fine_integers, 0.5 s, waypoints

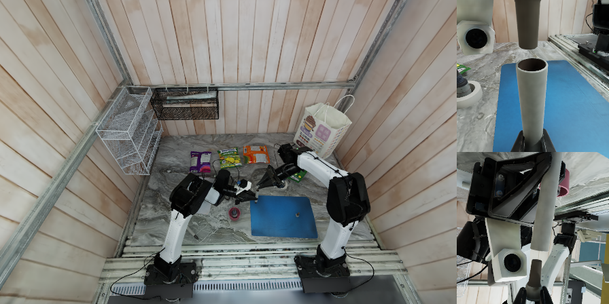R 295 -79 178, -24 84 -49, -93 -34 -13, 13. L 294 -67 69, -26 -96 -11, -97 26 0, 13. Camera -117 61 905, 64 -1 -76, -3 -100 -2
29546,-7923,17801,-18954,12265,9885,1301,29425,-6707,6911,10831,-14053,9674,1272

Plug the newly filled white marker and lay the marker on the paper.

29447,-7963,17208,-18938,12315,9945,0,29451,-6711,6916,10828,-14065,9696,0
